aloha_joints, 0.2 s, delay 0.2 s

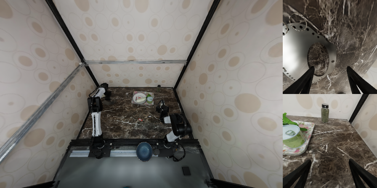R joints 6 90 21 41 15 -1, 375 -310 73, 87 -17 -46, -12 -98 13, 95. L joints 6 144 126 -59 2 -86, 539 355 31, 23 -1 -97, 97 2 23, 76. Camera -127 -60 903, 64 -1 -77, 0 -100 0
[0.098, 2.516, 2.195, -1.026, 0.039, -1.500, 0.80, 0.096, 1.578, 0.367, 0.719, 0.255, -0.019, 1.00]

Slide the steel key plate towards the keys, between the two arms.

[0.096, 2.522, 2.140, -0.961, 0.038, -1.501, 0.79, 0.096, 1.578, 0.367, 0.719, 0.255, -0.019, 1.00]
